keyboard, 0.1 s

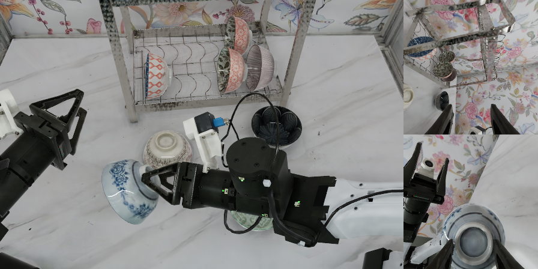R -74 512 277, -92 26 30, 37 83 42, 49. L -197 430 363, 45 2 89, 18 -98 -6, 46. Camera 708, 0 81 58, 100 0 0

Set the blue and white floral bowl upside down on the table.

R> d1 f6 s2 i1 l3 x44 L> a3 f3 w13 i1 q2 l1
